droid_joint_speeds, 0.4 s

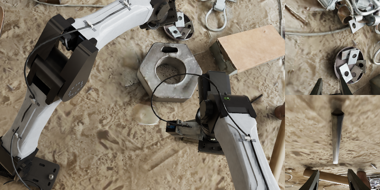R joints 17 81 52 -65 19 -80, 212 -222 74, 3 -33 -94, 99 13 -1, 50. L joints -25 130 110 -45 -5 -53, 502 16 69, 44 -10 -90, 42 -86 30, 30. Camera -2 4 851, 32 -2 -95, 30 -95 12

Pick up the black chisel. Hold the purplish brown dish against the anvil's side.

[-0.01, 0.01, 0.00, 0.00, 0.00, -0.01, 0.45, 0.00, 0.02, 0.01, 0.00, -0.01, 0.01, 0.67]
